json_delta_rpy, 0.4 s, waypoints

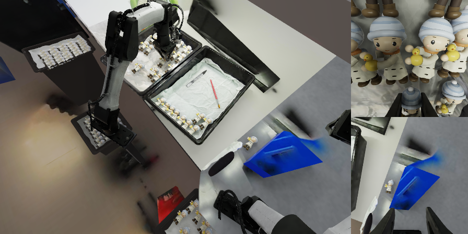R 272 -352 314, 46 1 -89, 0 -100 -1, 42. L 448 317 61, -5 -9 -99, -19 -98 10, 25. Camera -84 -76 715, 37 23 -90, 53 -85 0

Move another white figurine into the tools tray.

{"right": {"position": {"x": 0.7, "y": -0.1, "z": 0.4}, "rotation": {"roll": -0.2, "pitch": -0.2, "yaw": -0.1}}, "left": {"position": {"x": 1.2, "y": -2.5, "z": -2.2}, "rotation": {"roll": -2.3, "pitch": -0.3, "yaw": -0.5}, "grip": 0.00}}
